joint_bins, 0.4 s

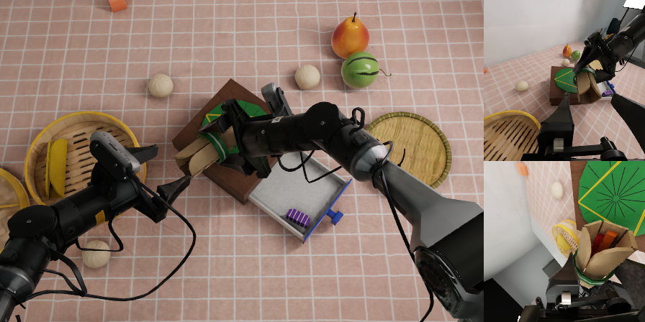R joints 30 109 -79 62 40 31, 368 48 162, 20 77 -61, -60 -39 -70, 60. L joints -5 75 -37 89 -41 -72, 316 126 198, 57 -70 -43, -73 -67 11, 74. Camera 16 7 941, 38 0 -93, -5 -100 -2

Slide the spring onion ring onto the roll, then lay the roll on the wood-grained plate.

107 122 136 101 139 128 126 124 133 138 99 132 119 190
